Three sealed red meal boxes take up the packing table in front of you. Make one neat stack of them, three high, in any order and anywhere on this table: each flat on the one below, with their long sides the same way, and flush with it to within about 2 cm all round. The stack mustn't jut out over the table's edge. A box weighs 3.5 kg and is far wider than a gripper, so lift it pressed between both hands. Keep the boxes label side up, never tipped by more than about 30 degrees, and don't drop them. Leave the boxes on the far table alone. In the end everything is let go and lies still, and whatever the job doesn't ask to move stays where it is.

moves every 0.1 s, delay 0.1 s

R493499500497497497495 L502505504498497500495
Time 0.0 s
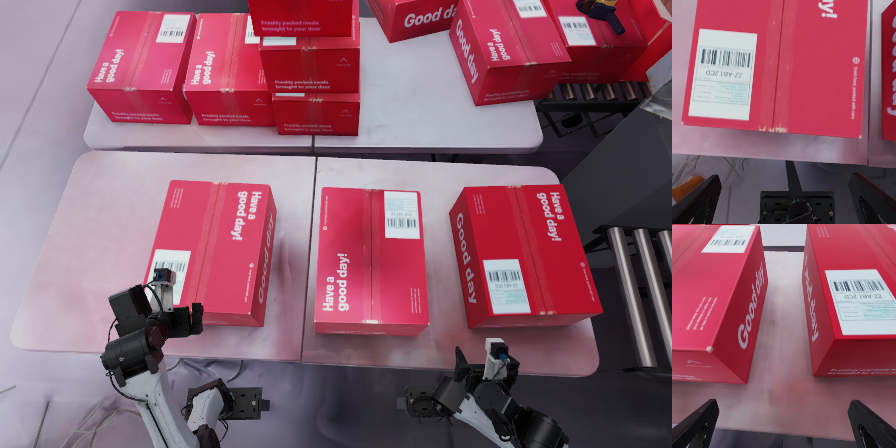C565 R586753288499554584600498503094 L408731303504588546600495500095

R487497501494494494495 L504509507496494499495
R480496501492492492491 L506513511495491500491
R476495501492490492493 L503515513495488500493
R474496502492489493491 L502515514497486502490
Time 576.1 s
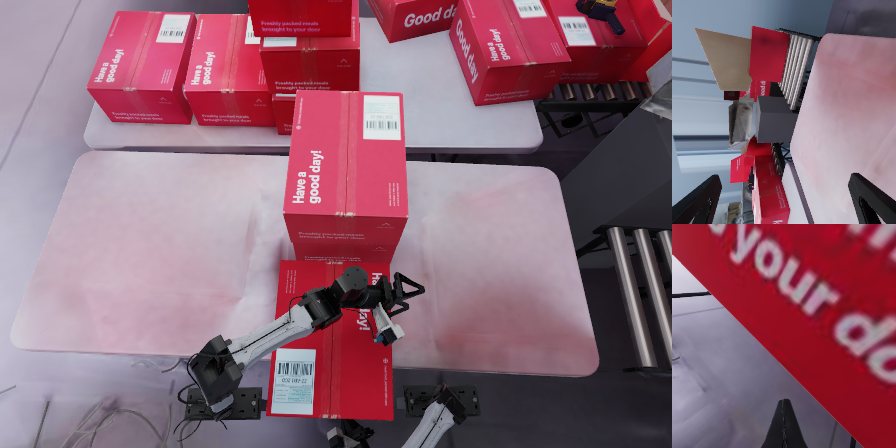C565 R503825252460524589572448546000 L543737312595530506472594481094

R502501502 L446500499481497506500
R501500502 L446500497481497505500
R501500502 L448502496481497505500
R500499503502500499500 L448504495481497505500
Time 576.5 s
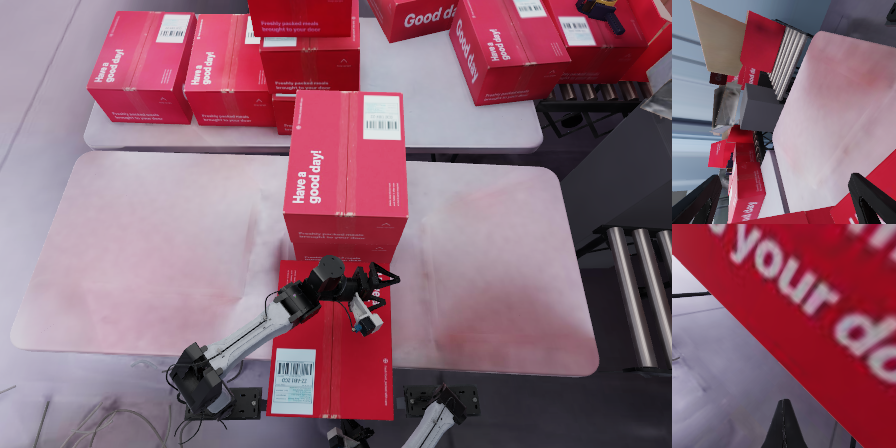C565 R503825252460524589572448546000 L529736316593535507469589466094

R499497504 L448505494481497505500
R498496504502500500500 L449506492481497504500
R497494505503499500500 L448506491480497503500
R496493505503499501500 L449507489480497503500
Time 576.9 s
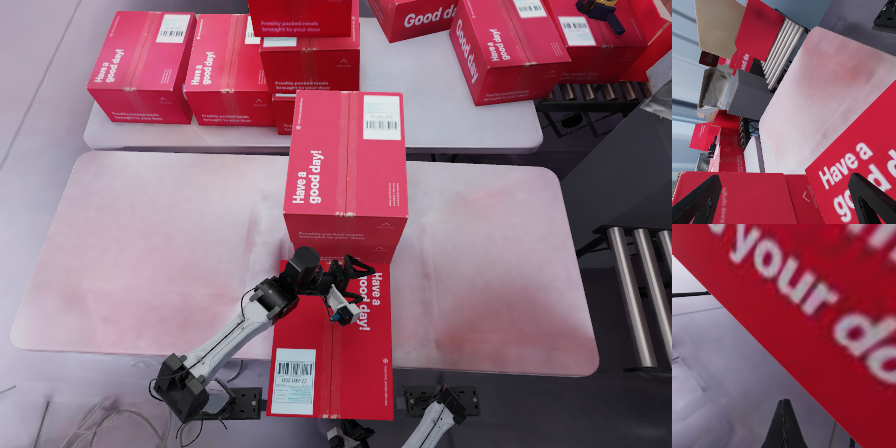C565 R503825252460524589571448546000 L514735320592539509469582452094

R495492505504499501500 L450507489480497502500
R494490505504499501500 L450509487480497502500
R495488505505498501500 L450510486479497501500
R495487504505498501500 L452511485480497501500
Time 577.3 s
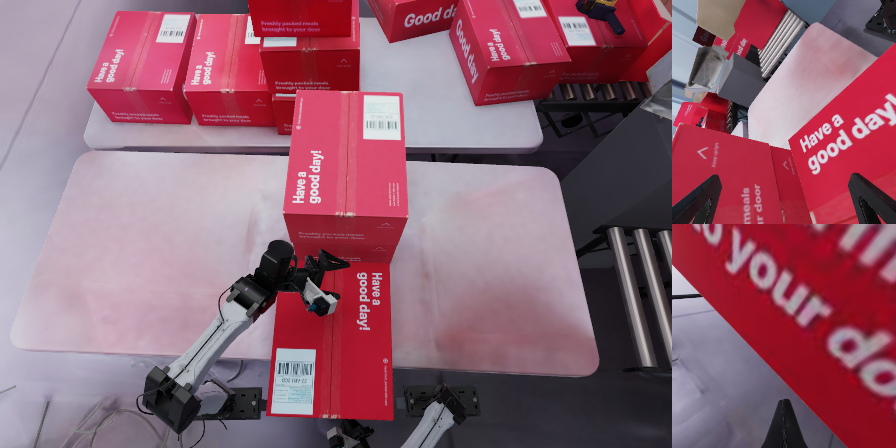C565 R502824252459522589571447546000 L500736323590542510472574439094

R496485504505498500500 L452511484480497500500
R496485504506498500500 L453512482480497499500
R496485505506498500500 L454512482480497498500
R496486505506498500500 L455512481481496497500
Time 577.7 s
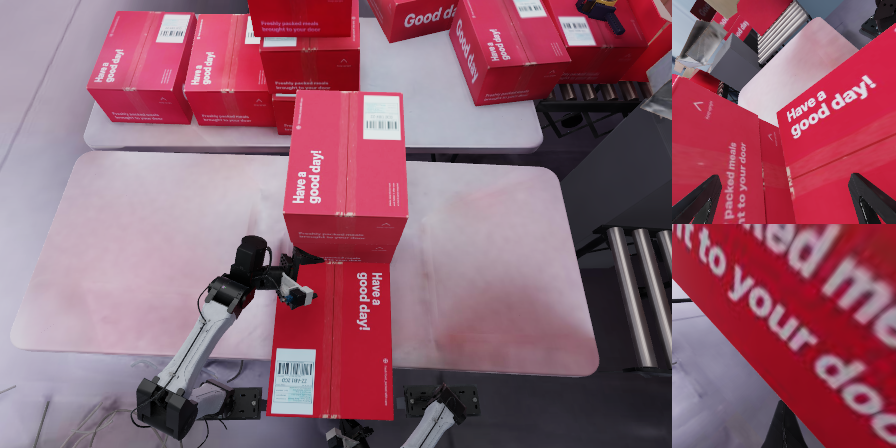C565 R502821252458520588571446546000 L485738325589544511478563426094

R496486504505498500500 L456511481482495496500
R496485504505498501500 L458510480483495496500
R496484504506498500500 L459509480484494495500
R496482505508497499500 L460510479484494494500
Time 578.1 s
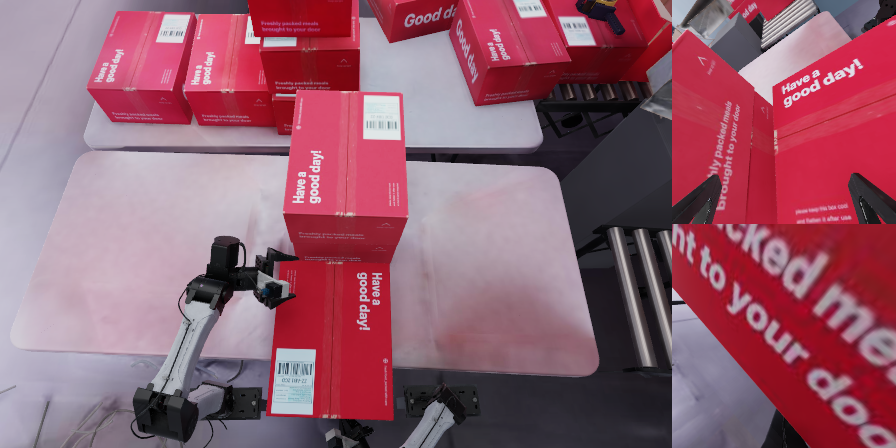C565 R501819253457519589570445545000 L470741327588545515487553416094

R495480505509497498500 L464510478484494494500
R495477506511496496500 L465513477484494493500
R494474506513496495500 L466516475483493492500
R494473506514496494500 L472516476484494492500
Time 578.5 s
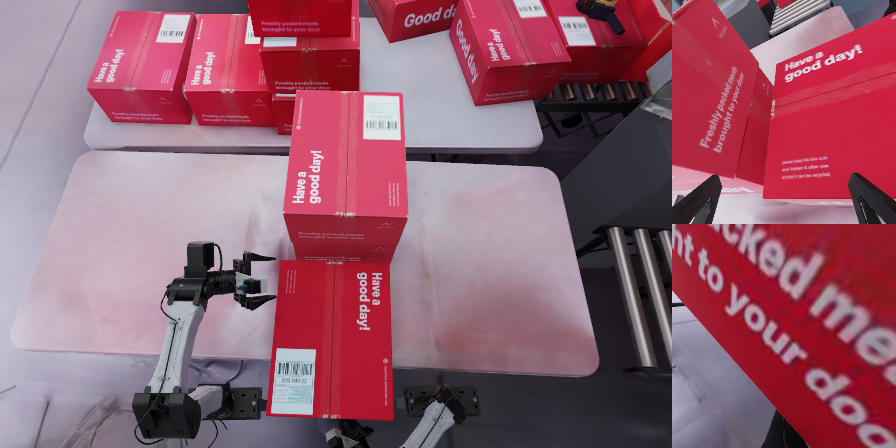C565 R501819252457519589571447546000 L456745327587546520498543410094

R493470507515495493500 L477522473482495491500
R493468507517493492500 L482527472481496491500
R492467508518493492500 L485527473481497490500
R492463508518493492500 L492530471481498490500
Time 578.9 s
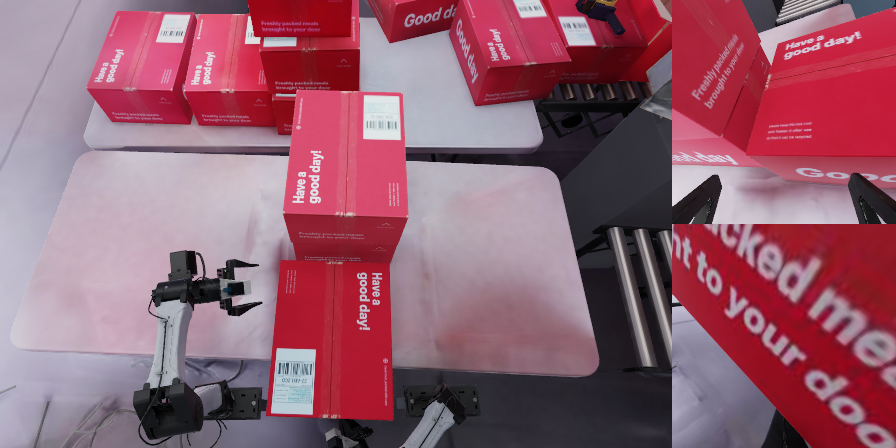C565 R501819252459519589572447545000 L446753324586547522507532405094

R492459508518493492500 L498531469481500490500
R492457508518492492500 L501532467481500490500
R492453508518492492500 L503533467481500490500
R491450508518492492500 L504533466481500490500
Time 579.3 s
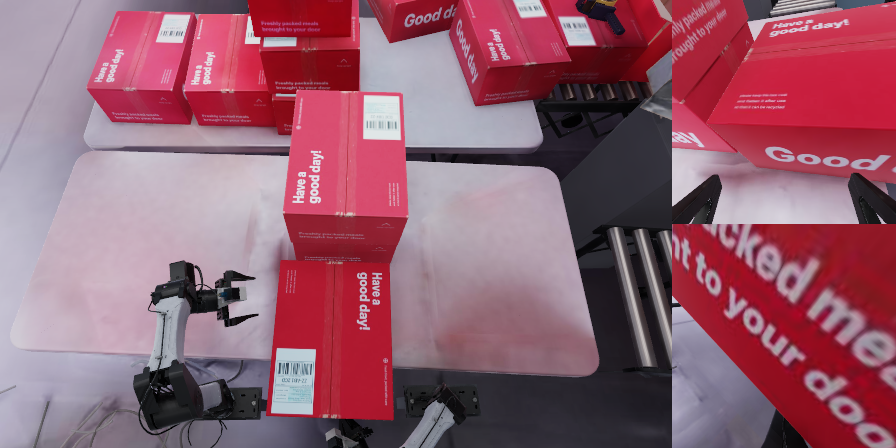C565 R501819252459520589572448545000 L442765319587547516509516402094

R491447507518492492500 L506532466481501491500
R491445508518492492500 L506532466480501491500
R491445508518492492500 L507532465480501491500
R491446508518492492500 L507532464480500492500
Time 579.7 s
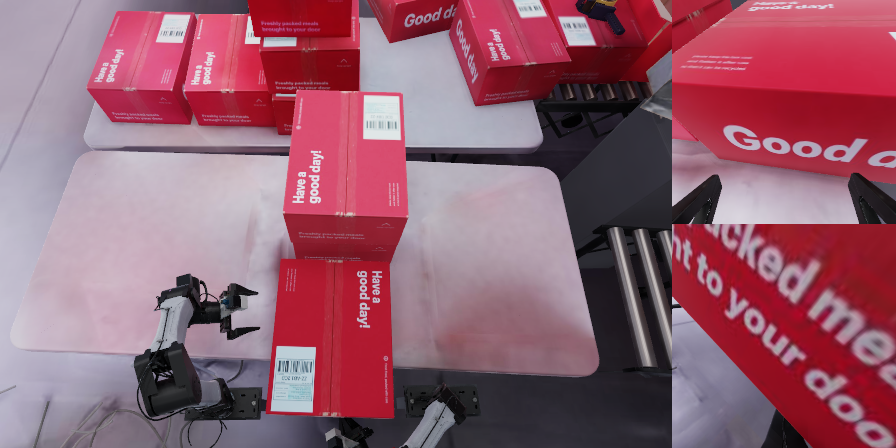C565 R501816252459520589573448545000 L443777313590544508509500400094

R491446508518492492500 L508532463481500492500
R491446509518492492500 L509531463482500493500
R491447509518492492500 L509529464483500493500
R491446509518492492500 L512526463483500492500
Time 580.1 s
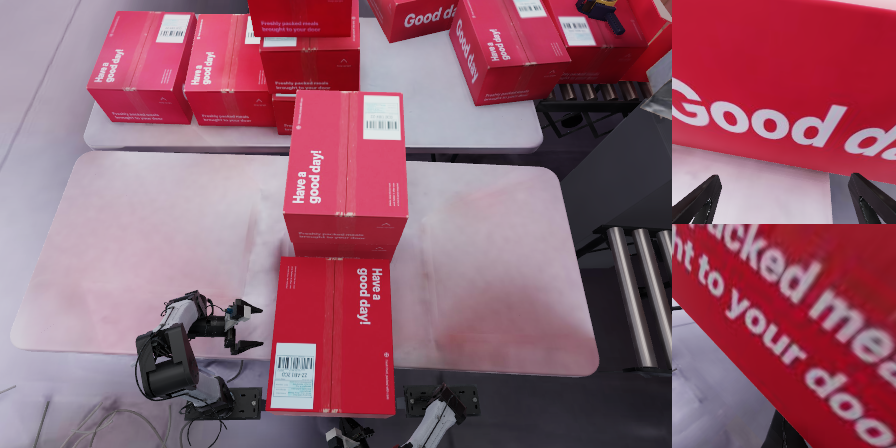C565 R502812252459520589573448545000 L444790304592540500508481402094

R491447510518492492500 L515523462483499491500
R490447510518492492500 L517520461484499491500
R490445511518492493500 L513510471488499493500
R490444511518492493500 L508500484493499495500
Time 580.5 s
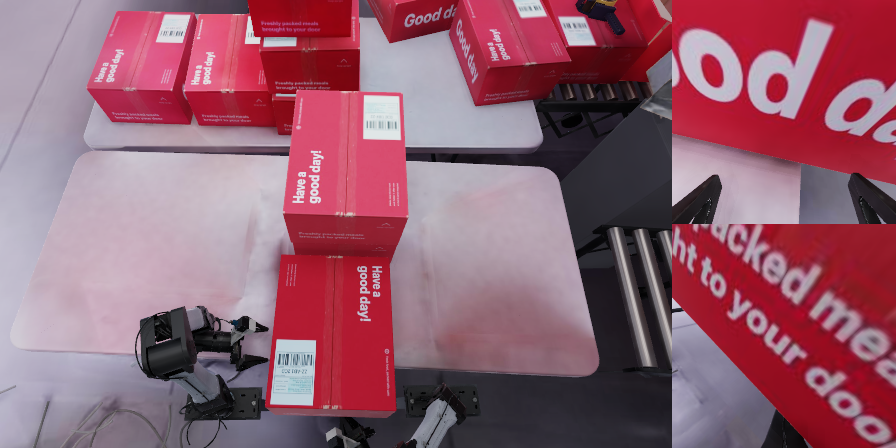C565 R502809253459521589573449545000 L447800294594534493506466406094

R490442511518492493500 L504494492496498496500
R490442512518492493500 L504491492495498495500
R490442512519492493500 L505490491494498495500
R490442512519492494500 L505490490494499495500
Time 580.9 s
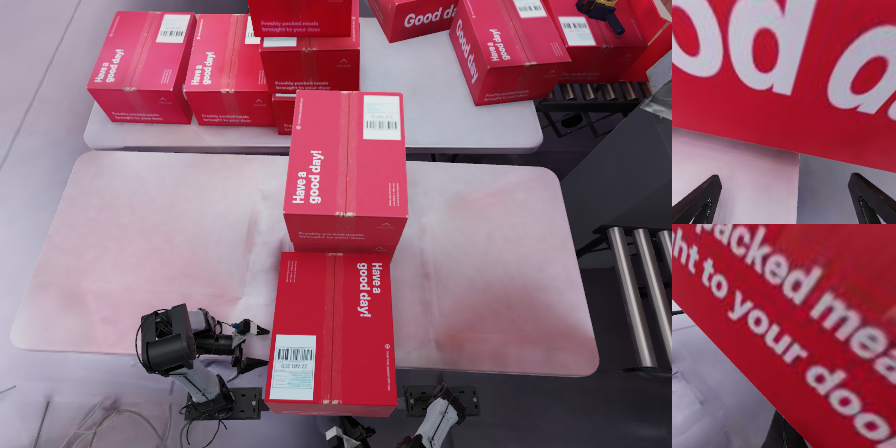C565 R502803253459521589573449545000 L447802293594535494506467406094

R490442513519492494500 L505490490494499495500
R489442513518491495500 L505489490493498495500
R489441513518491495500 L505489490493498495500
R489441513518491495500 L505489490493498495500
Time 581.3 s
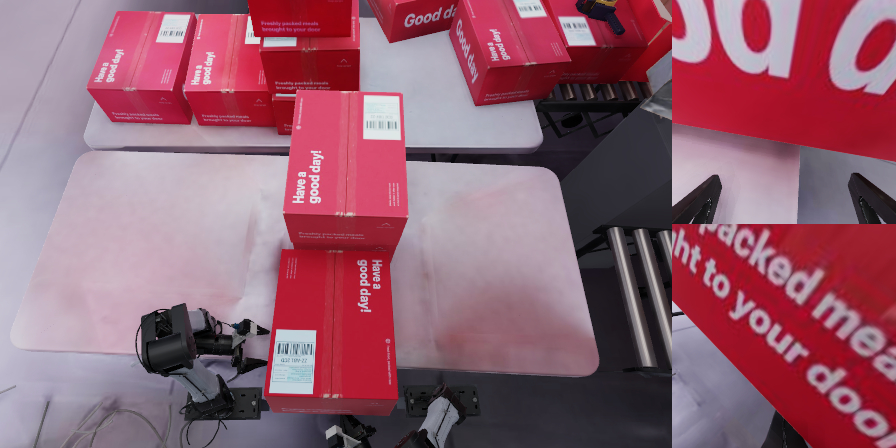C565 R502798254460521589573449545000 L447802293594535494506468406094

R489442513519491495500 L505489490493498495500
R489443513519491496500 L505489490493498495500
R488445512519490496500 L506489490493498495500
R488447511520490496500 L505489491493499495500
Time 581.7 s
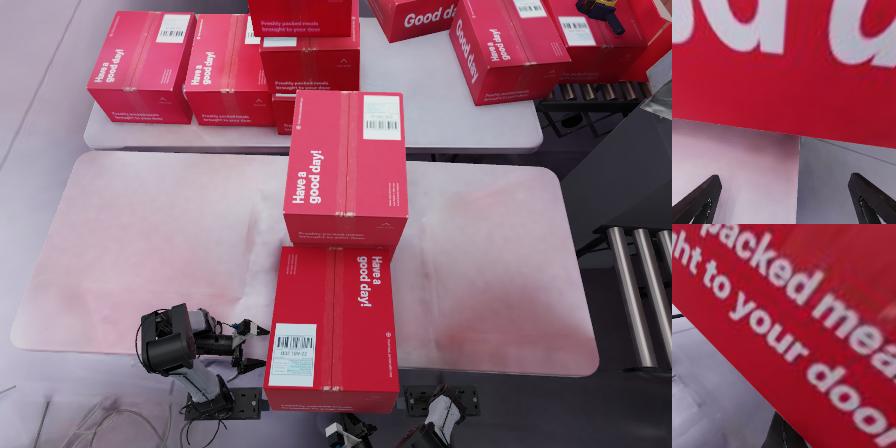C565 R502793256461522589574449545000 L447802293594534494506467406094

R487447509520489496500 L504490493494499496500
R487448508520489496500 L503490495495499496500
R486451507519489497500 L503490496495499496500
R486450507518489498500 L503490496495499496500
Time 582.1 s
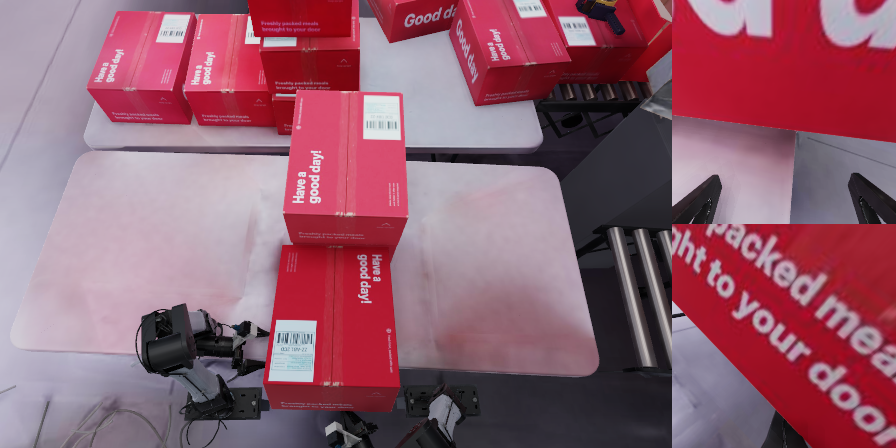C565 R502790256461522589573448544000 L448801292594534493505466406094

R486450507519489498500 L503491496495499496500
R486452506518489499500 L503491496495498496500
R486451506518489499500 L503491496495498496500
R485450505518489499500 L503491496495498496500
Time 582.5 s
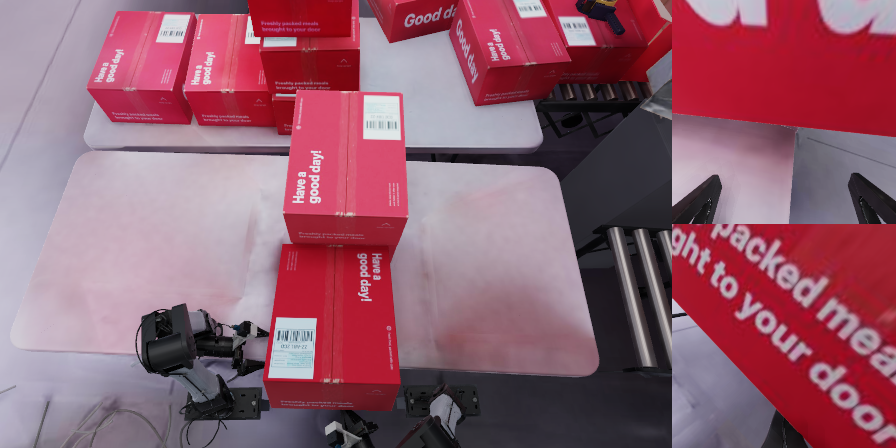C565 R502788257461522589572447544000 L448801292594534493505466406094

R486451506518489499500 L503491496495499496500
R486453505518489499500 L503491496495499496500
R486455505518489499500 L503492496495499497500
R486456505518489500500 L502493497496499497500
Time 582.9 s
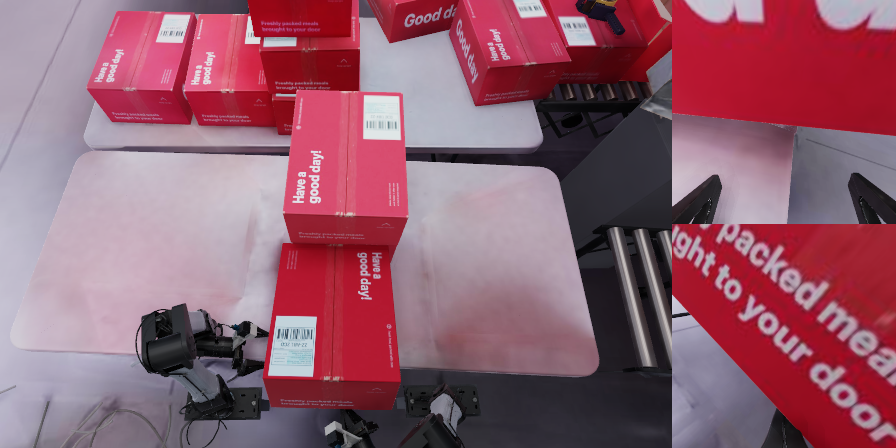C565 R502786257461522589571446545000 L448801292594533493505465406094

R486457505518489500500 L502494497496499497500
R486457505518489500500 L502494497496499497500
R486457505518489500500 L502494497496499498500
R486457505518489500500 L502494497496499498500
R486457505518489500500 L502494496496499498500
R486457505518489500500 L502494496496499498500
R486459504518489500500 L502494496496499498500
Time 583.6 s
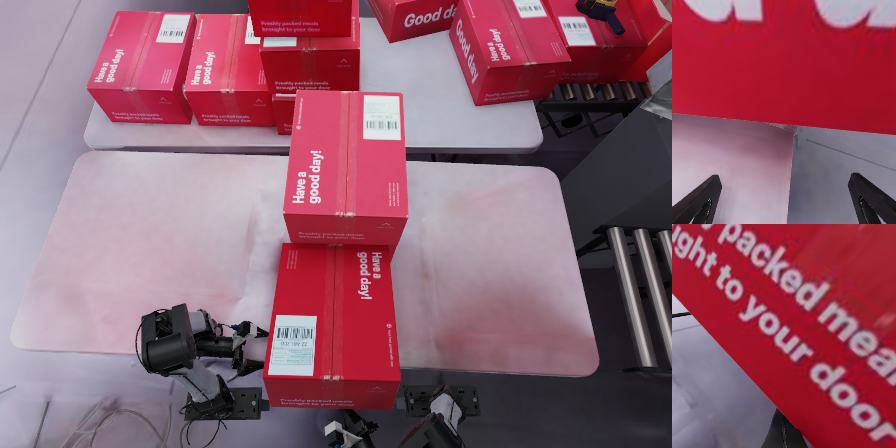C565 R502785257461522589571446545000 L448801292594532493505465406094

R486462503517489500500 L502494497496499498500
R486463503517489500500 L502494497496499498500
R486463503517489500500 L502494497496499498500
R486463503517490501500 L502495498497499498500
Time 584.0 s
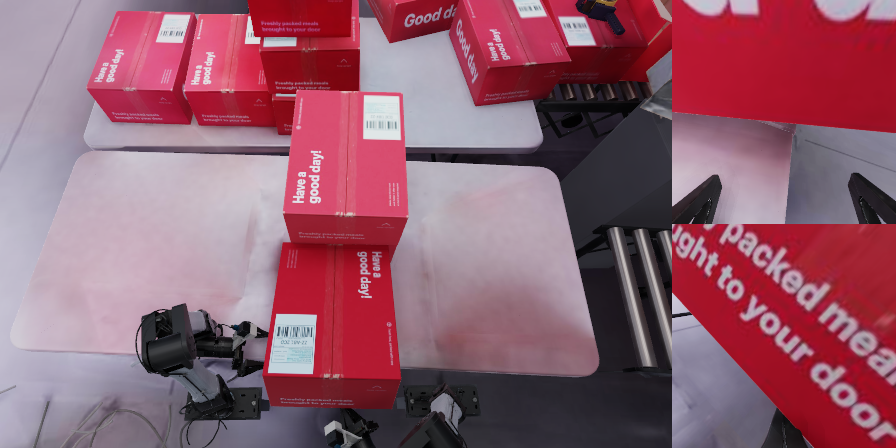C565 R502785257460521589571445544000 L448800291594532493505464407094

R486463503517490501500 L502495498497499498500
R486464503517490501500 L502495498497499498500
R486464503517489499500 L501495498497499498500
R486464503518489499500 L501495497497499498500
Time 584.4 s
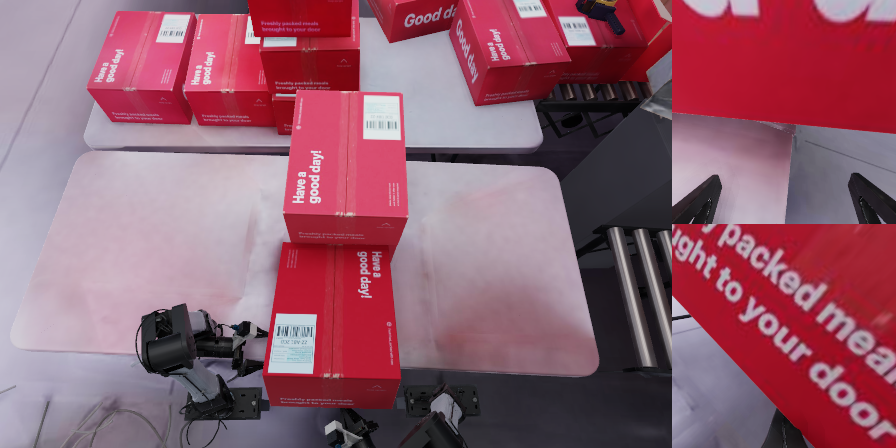C565 R502784257460521589572447545000 L448800291595532493505464407094

R486464503518489499500 L501495497497500498500
R486465503517490500500 L501496498497500499500
R486465503517490500500 L501496498
R486465503517490500500 L501496498
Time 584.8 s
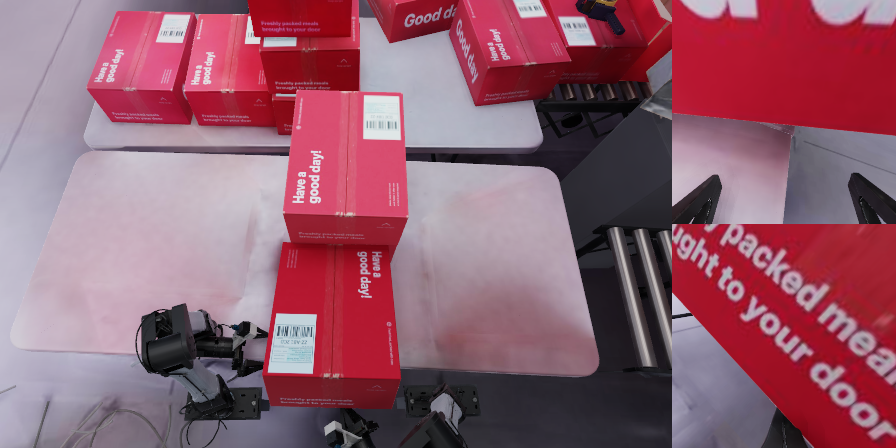C565 R502784257460521589571446545000 L448800291595531493505464407094

R486465503517490500500 L501496498
R486465503517490500500 L501497498
R486465503517490500500 L501496498
R486465503517490500500 L507493496495502497500
R486465503517490500500 L513490494493504495500
R486465503517490499500 L518489490492505494500
R486465503517490499500 L519489488491505494500
R486465503517490499500 L518490485491504494500
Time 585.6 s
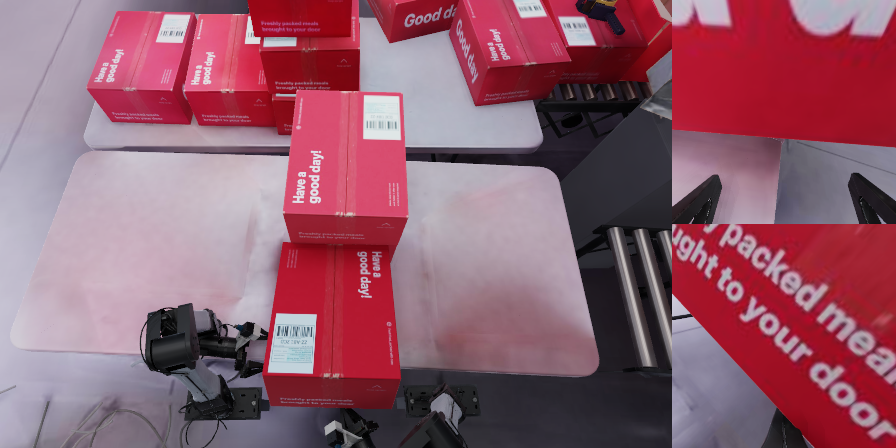C565 R502784257460521589572446545000 L452799289595529487499461408094

R486465503517490499500 L517491482491505495500
R486465503517490499500 L515491480492505495500
R486465503517490499500 L513491480493505496500
R486465503517490499500 L510491480494504497500
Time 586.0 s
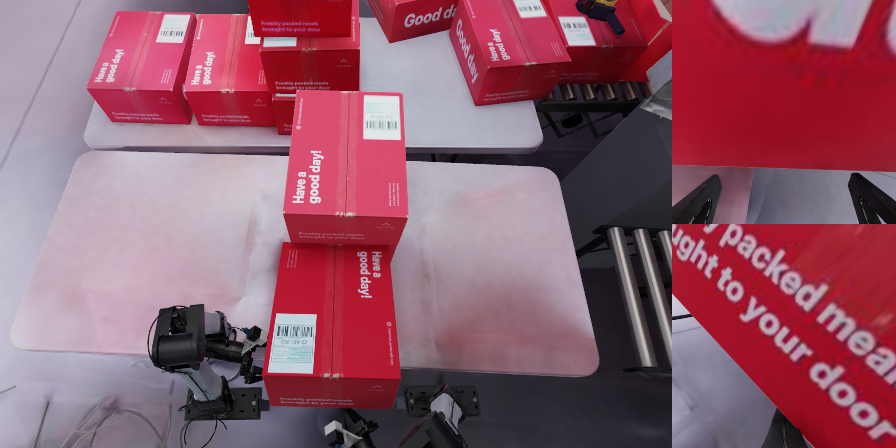C565 R502784257460521589572446545000 L457798284595524478491455411094

R486465503517490499500 L508490480494504497500
R486465503517490499500 L506490482495503498500
R486465503517490499500 L505490483495503498500
R486465503517490499500 L504490484496503498500
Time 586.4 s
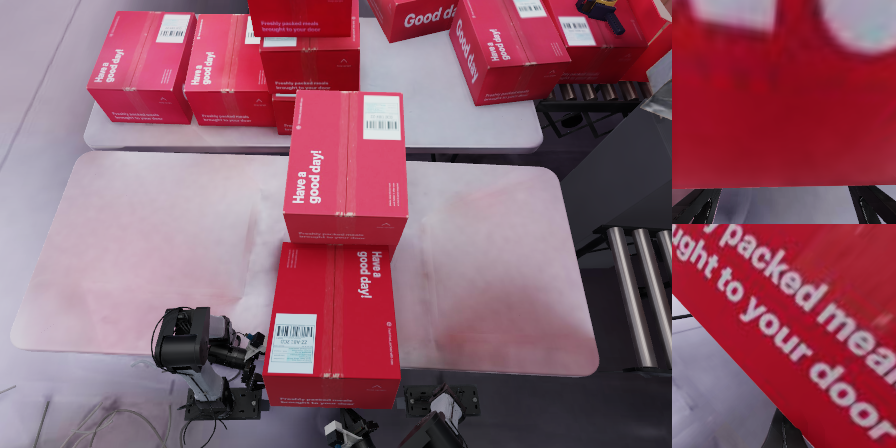C565 R502784257460521589572446545000 L459796278594521473486451414094

R486465503517490499500 L504489485495503498500
R486465503517490499500 L503489488495502498500
R486465503517490499500 L502488491495501499500
R486465503517490499500 L502487495494499499500
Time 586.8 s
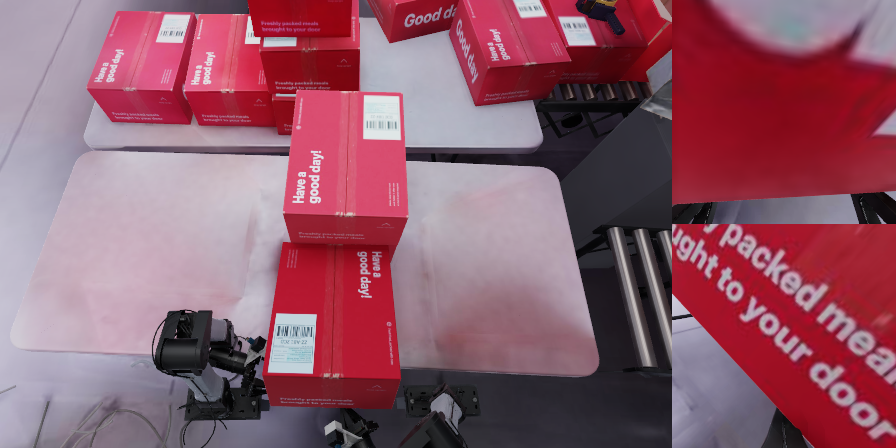C565 R502784257460521589572446545000 L460794274593519470483449416094

R486465503517490499500 L502487497494499498500
R486465503517490499500 L502486497491498498500
R486465503517490499500 L502484497488497497500
R486465503517490499500 L503481499486495497500
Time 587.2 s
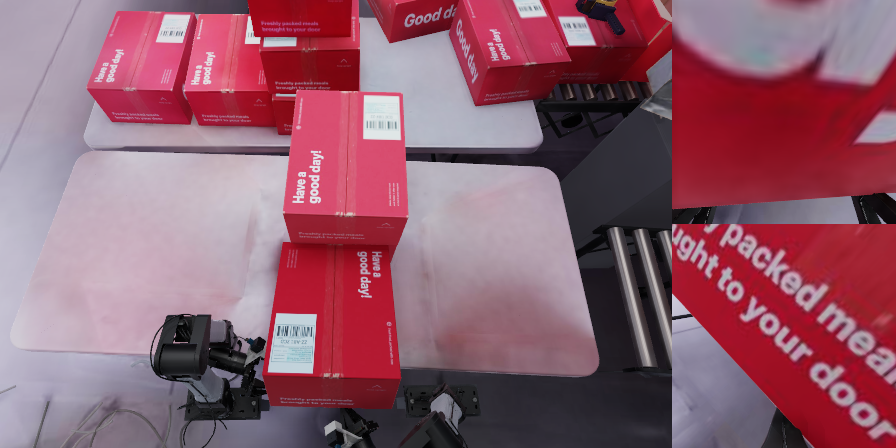C565 R502784257460521589571446544000 L460793274593520470483451415094

R486465503517490500500 L503479500484494496500
R486466502517490500500 L504477501483493496500
R486466502516490500500 L504476502480492495500
R486467502516490500500 L504474504478491494500
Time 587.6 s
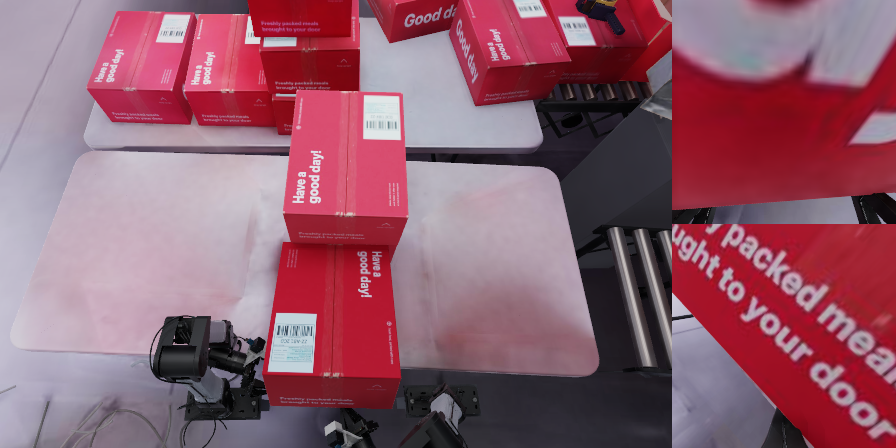C565 R502784257460520589571446544000 L460793274593520470483451414094

R486468502516490499500 L505473505476489493500
R486469502515490500500 L505473505477489494500
R486469502515490500500 L505474505477489494500
R487470502514491500500 L505474505477489494500
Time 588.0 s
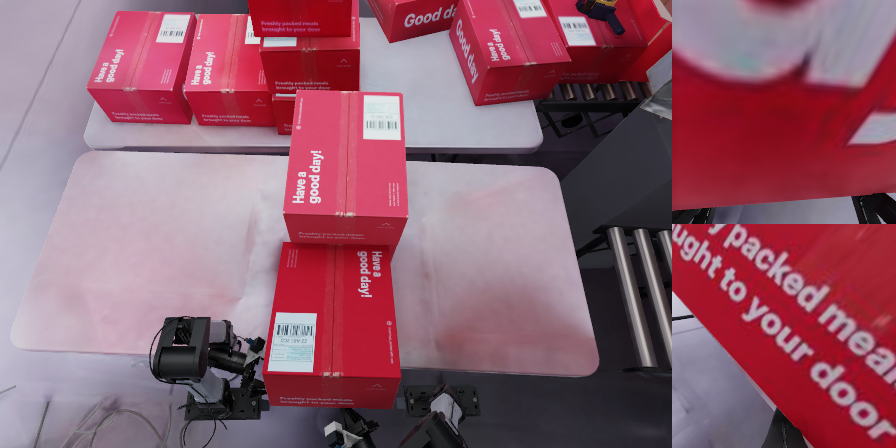C565 R502783257459519589571445544000 L460792274593520470483451415094

R487470502514491501500 L505475505477489494500
R486470502514491501500 L505475505477490494500
R486470502514491501500 L505475505477490493500
R486471502514491501500 L505475506478490493500
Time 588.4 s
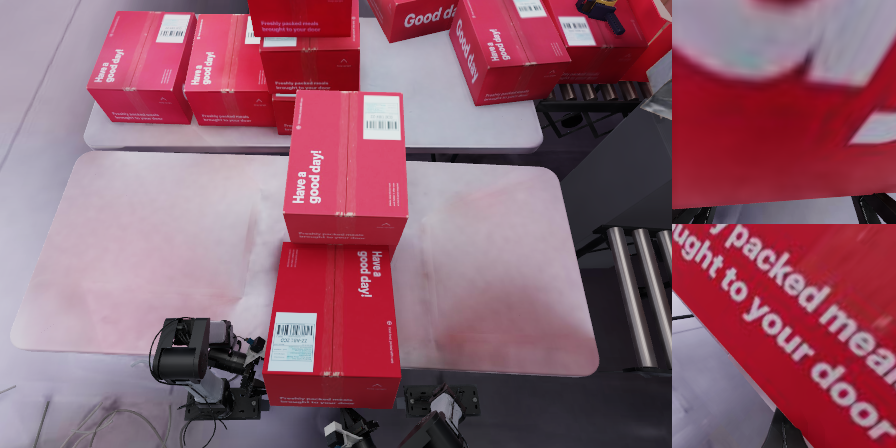C565 R502783258459519589570444544000 L460792274593520470483450415094

R486471502514491501500 L505475506478490494500
R486471502514491501500 L505475506479489494500
R486471502514491501500 L505475506479489494500
R486471502514491501500 L505475506479489494500
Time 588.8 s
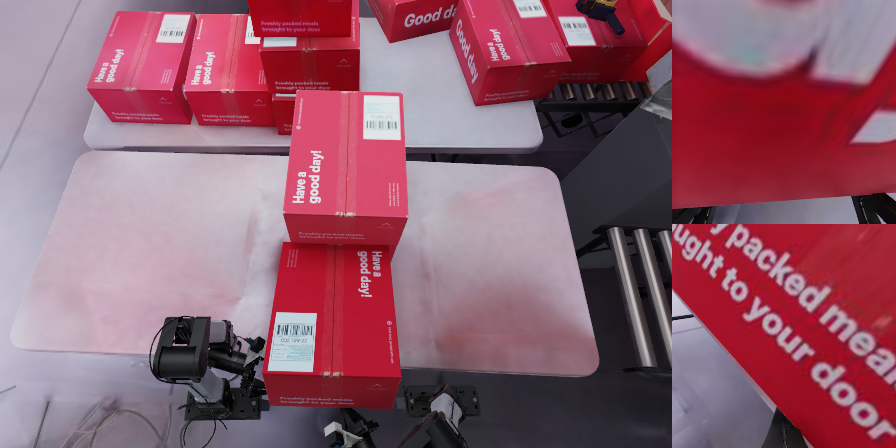C565 R502783257459519589570444544000 L460792274593519470483449415094

R486471502514491501500 L505475506479489494500
R486471502514491501500 L505475506479490494500
R486471502513491501500 L505475506479490494500
R486472502513491501500 L505475506479490493500
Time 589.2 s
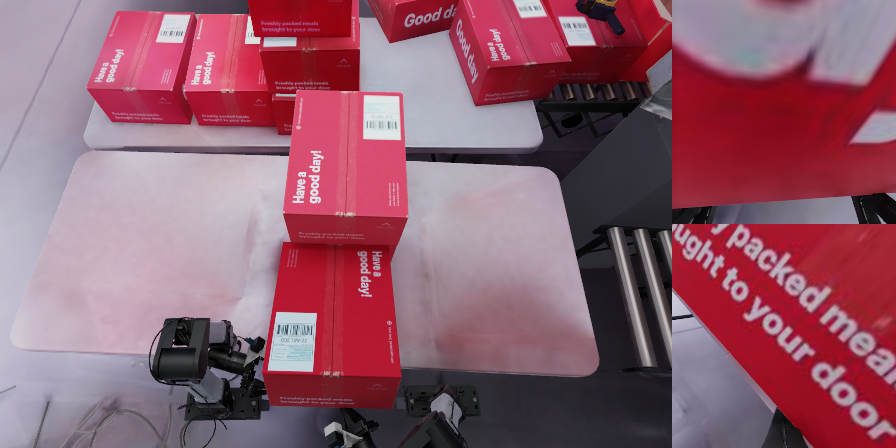C565 R502783258459519589570444544000 L460792274593519470483450415094

R486472502513491501500 L505475506479490493500
R486472502513491502500 L505476506479489494500
R486472502513491502500 L505476507479489494500
R486472502513491502500 L505476506479489494500
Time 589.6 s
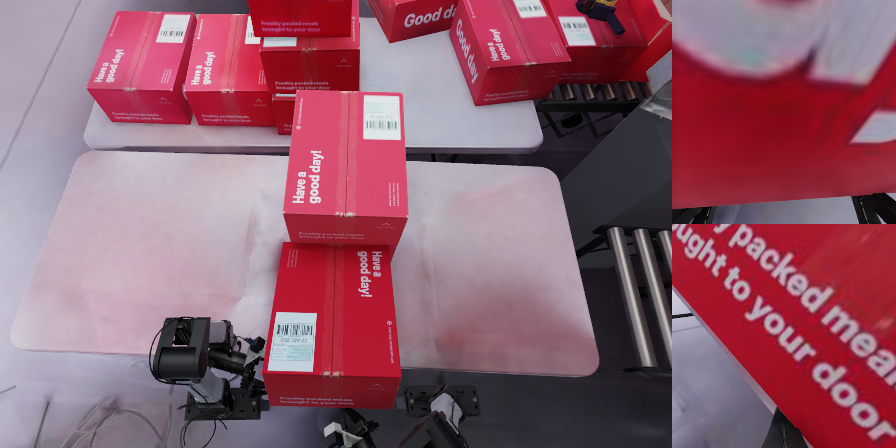C565 R502782257459519589569443544000 L460792274593519470483449415094

R486472502513491502500 L505476507479489494500
R486472502513491502500 L505476507479489494500
R487475502512492502500 L505475508478489493500
R489477501511493502500 L505473509477488493500
R490480501510493502500 L505472510476487492500
R491482501509494502500 L505471512475486492500
R492485501508495501500 L505469513474485491500
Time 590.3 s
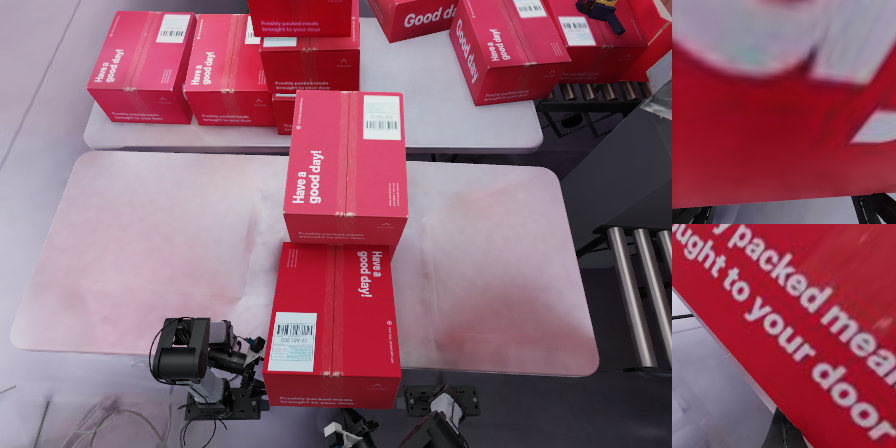C565 R502782257459519589570443544000 L460792274593519470483449416094

R493488500507495501500 L506468514473484491500
R494490499507496501500 L506467515472484491500
R494493499506496501500 L506466516472483490500
R495496498505496501500 L506465518471482490500
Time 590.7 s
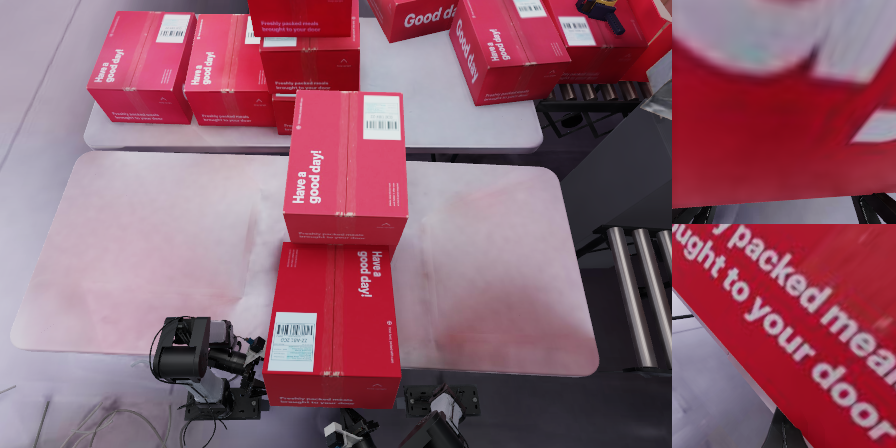C565 R502782257459519589570444544000 L460792274593519470483449416094

R496499497505496500500 L506464519470481490500
R496501496504497500500 L506463520469480489500
R497504495503497500500 L506462521468479489500
R497507496503498500500 L506462521468479489500
R497510496503498500500 L506462521468480489500
R497511496503498500500 L506462521468480489500
R498514496503498499500 L506462521468480489500
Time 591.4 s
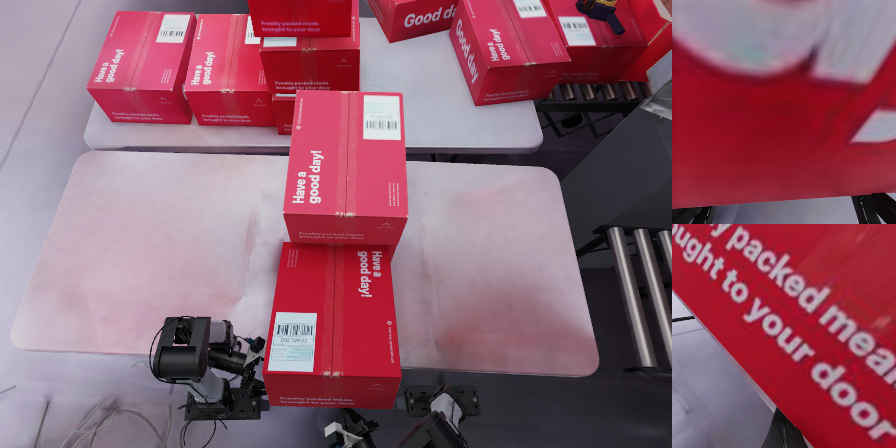C565 R502782257459518589571445544000 L460792274593519470483449416094

R499517496 L506462521467479489500
R499518496 L506462521467479489500
R499517496 L506462521467479489500
R499515496 L506462521467479489500
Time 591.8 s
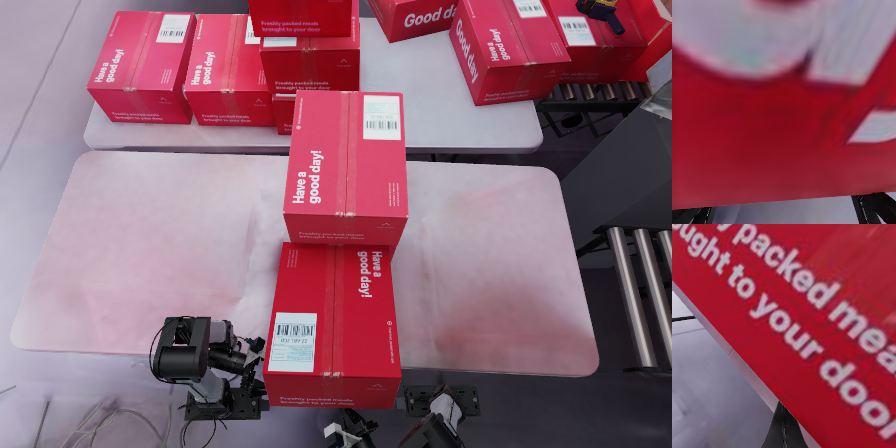C565 R501784257458518589570444544000 L460792274593519470483450415094

R500513496 L506462521467479489500
R500513496 L506462521467479489500
R500513496 L506462521467479489500
R500513497 L506462521467479489500
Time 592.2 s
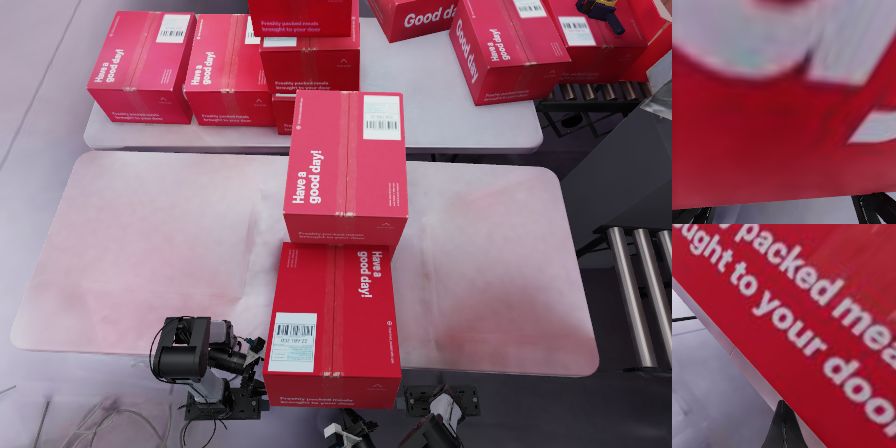C565 R501784257458518589570444544000 L460792274593519470483450415094

R500512497 L506462521467479489500
R500512497 L506462521467479489500
R500512497 L506462521467479489500
R500512497 L506462521466479489500
R500512497 L506462521467479489500
R500510498 L506462521467479489500
R500506499 L506462521467479489500
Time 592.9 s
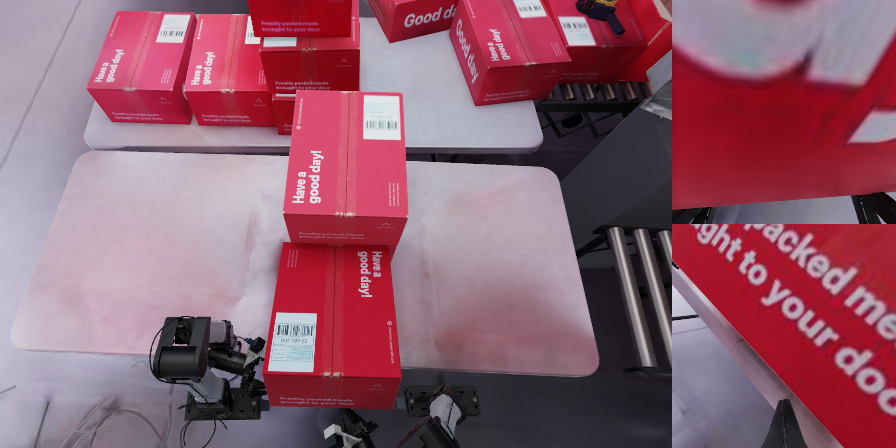C565 R501786257458517589569443544000 L460792274593519470483450415094

R499503499 L506462521467479489500
L506462521466479489500
L506462521466479489500
R502501487497498500500 L506463521467479489500
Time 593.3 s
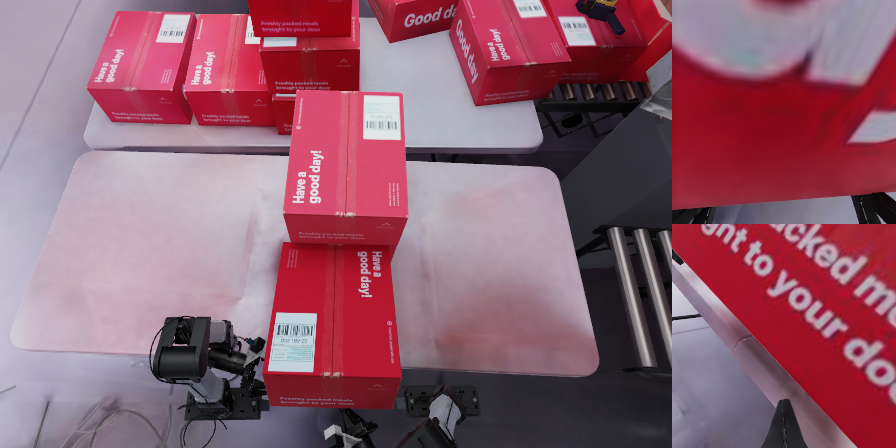C565 R501787256458517589569443544000 L460792274593519470483450415094

R503500474495496500500 L506465521467479489500
R506499464493494500500 L506465521467479489500
R509497462493494499500 L506465521467479489500
R507486469493496496500 L506464521467479489500
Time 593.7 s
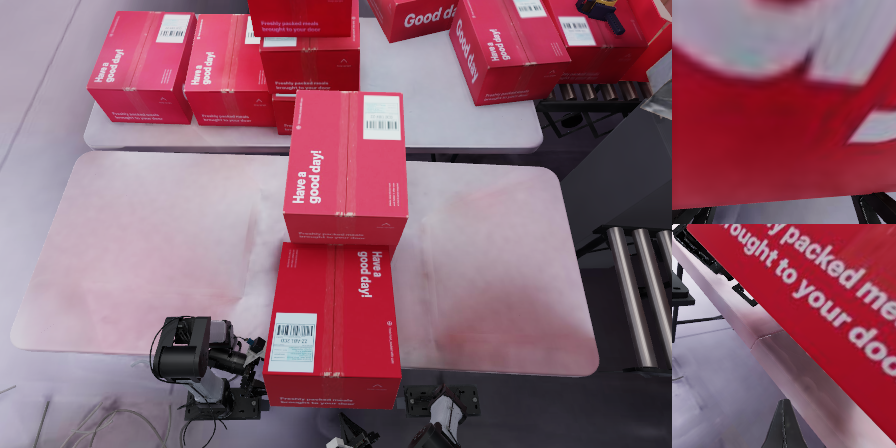C565 R501787247450519584567447552000 L460792274593519470483450415094

R503475475493498494500 L506464521467479489500
R498465479492499493500 L506464521467479489500
R498456486492499493500 L506464521467479489500
R499452493492498492500 L506464521467479489500
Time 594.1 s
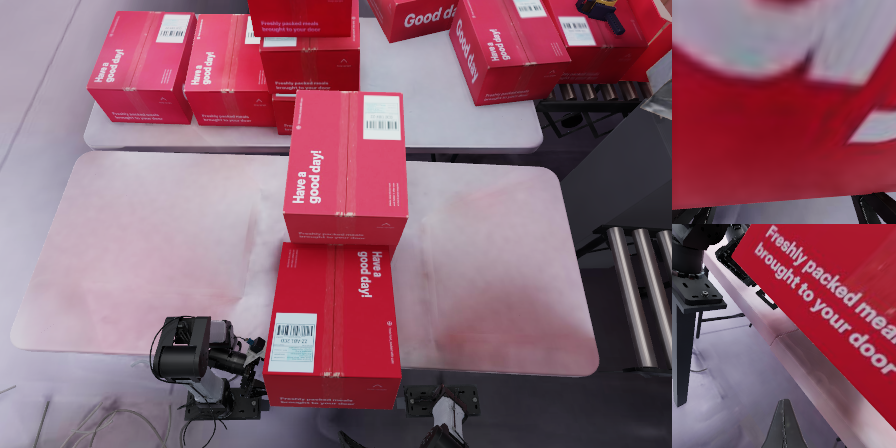C565 R500781238446526580564451559000 L460792274593519470483450415094

R500453498493498491500 L506464521467479489500
R500453504493499491500 L506464521467479489500
R500453509493500492500 L506464521467479489500
R500455514493500492500 L506464521467479489500
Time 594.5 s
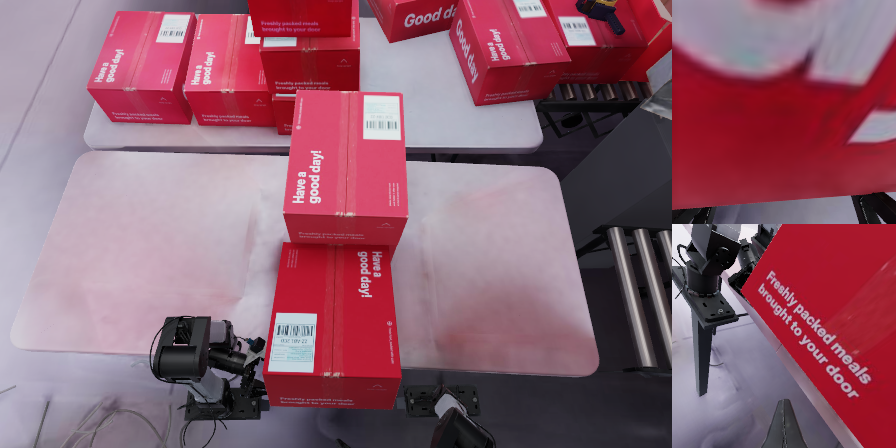C565 R499767235444535575561456566000 L460792274593519470483450415094

R501454517492500493500 L506464521467479489500
R501454518491499494500 L506464521467479489500
R501454517490499495500 L506464521467479489500
R502455518490498496500 L506464521467479489500
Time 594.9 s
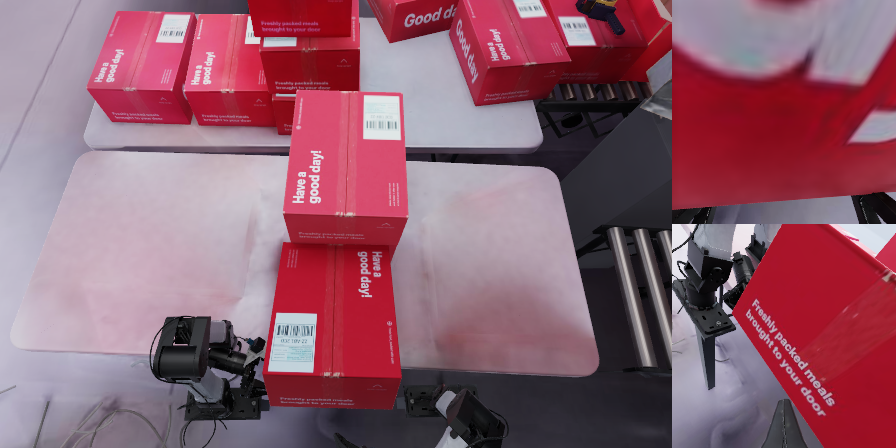C565 R498753240445542572560460569000 L460792274593519470483450415094

R503456519490498496500 L506464521467479489500
R505457519490497497500 L506464521467479489500
R507459523489497497500 L506464521467479489500
R509461526488497497500 L506464521467479489500
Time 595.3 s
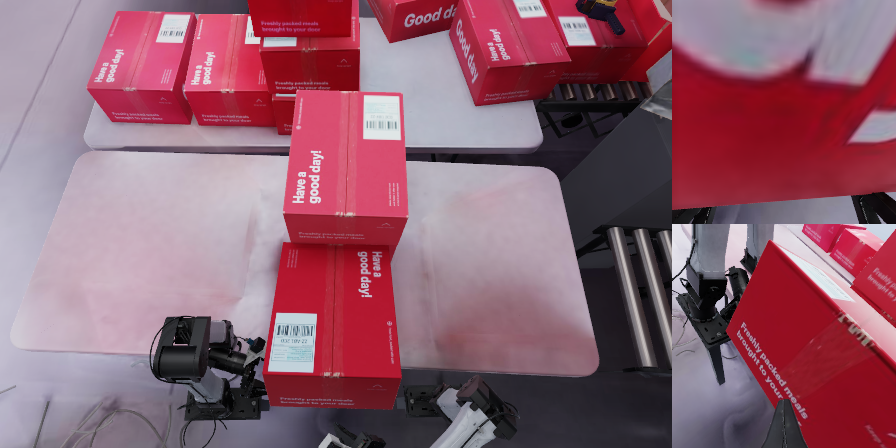C565 R498740246445549568560467573000 L460792274593519470483450415094

R510463528488497496500 L506464521467479489500
R513469530487497496500 L506464521467479489500
R515475532487496495500 L506464521467479489500
R517481532488495494500 L506464521466479489500
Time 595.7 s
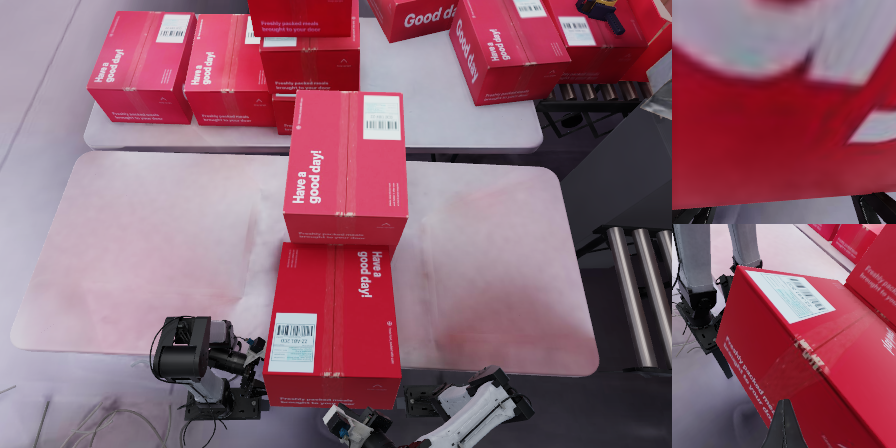C565 R501729256447557563561474575000 L460792274593519470483450415094

R519484531488494494500 L506464521467479489500
R520488529488493495500 L506464521467479489500
R518491523489493496500 L506464521467479489500
R519492521490492497500 L506464521467479489500
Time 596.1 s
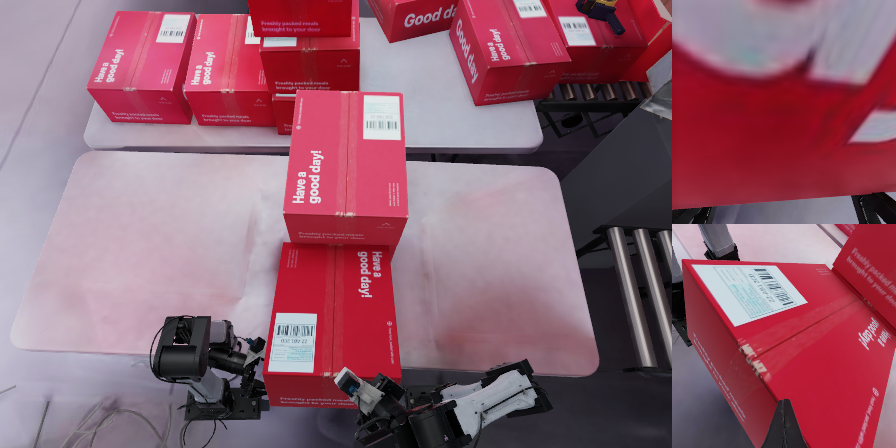C565 R509726270454567558561476576000 L460792274593519470483449415094

R520493520490491497500 L506464521467479489500
R515493515492491499500 L506464521467479489500
R517491514494490500500 L506464521467479489500
R519491514495488501500 L506464521467479489500
